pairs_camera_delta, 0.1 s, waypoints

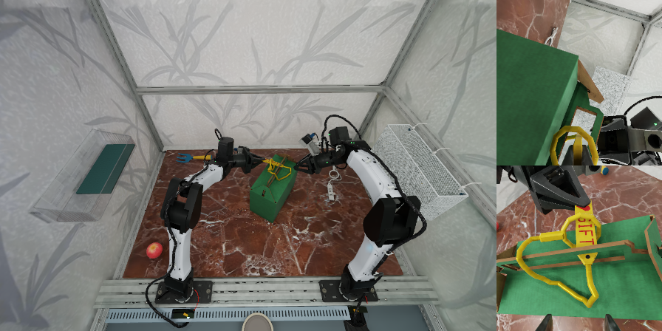R 204 2 832, -79 21 58, 48 -39 79, 38. L 64 -26 906, 95 -5 32, 12 -85 -51, 6. Camera 882, -1 -65 -76

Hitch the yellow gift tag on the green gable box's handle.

R: position x=+17 y=+6 z=-27 rotation rx=+1.1 ry=-1.4 rz=-0.9 grip=+1 | L: position x=-9 y=+1 z=+2 rotation rx=+0.0 ry=+0.6 rz=+1.2 grip=-3
